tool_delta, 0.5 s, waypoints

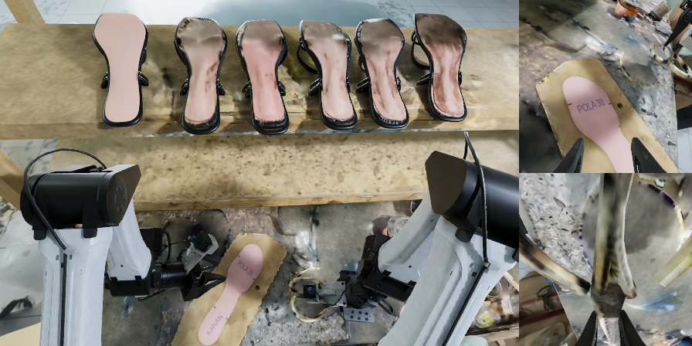R 254 736 144, 0 100 3, 7 -3 100, 21. L -56 719 206, 83 51 23, 42 -31 -85, 46. Camera 815, 5 82 57, 100 -7 0

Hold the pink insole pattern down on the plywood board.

R473500534504485506479 L500500500500500500502
